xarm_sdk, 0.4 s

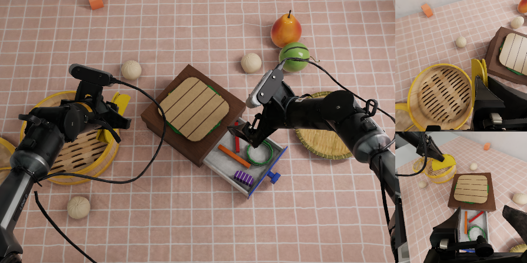R 368 -95 166, 34 65 -68, 81 -57 -13, 88. L 400 191 151, 50 -20 -84, -37 -93 0, 17. Camera 16 7 941, 38 0 -93, -5 -100 -2
right.set_servo_cartesian([367.5, -94.7, 165.8, -169.0, -46.0, 46.8])
right.set_gripper_position(755)
left.set_servo_cartesian([399.6, 191.1, 151.1, 180.0, -32.4, -21.5])
left.set_gripper_position(144)

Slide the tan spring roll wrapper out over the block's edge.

right.set_servo_cartesian([407.6, -64.0, 149.5, -165.5, -34.4, 47.8])
right.set_gripper_position(632)
left.set_servo_cartesian([399.7, 257.4, 147.8, 180.2, -33.2, -13.2])
left.set_gripper_position(105)
